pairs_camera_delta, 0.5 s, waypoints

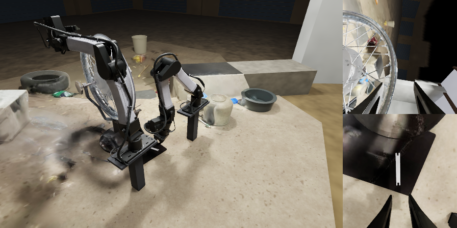R -75 171 1277, -28 71 64, 45 -50 74, 30. L -462 -394 1053, 15 -47 87, -12 -88 -46, 56. Camera 904, 0 -84 -53

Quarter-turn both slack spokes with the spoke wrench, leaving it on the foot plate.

R: position x=-3 y=-4 z=-8 rotation rx=-0.5 ry=-0.8 rz=+0.6 grip=+2 | L: position x=+0 y=+0 z=+0 rotation rx=+0.0 ry=-0.1 rz=+0.0 grip=+1
